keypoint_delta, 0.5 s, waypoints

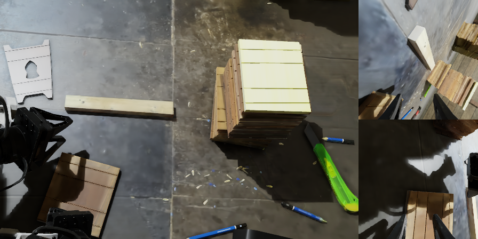R -110 817 143, -43 74 52, 10 -54 84, 37. L -111 806 311, 67 57 48, 29 -80 53, 45. Camera 871, 12 91 39, 99 -14 0

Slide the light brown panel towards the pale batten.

R503509497504504497503498504 L499504492501502498503500495
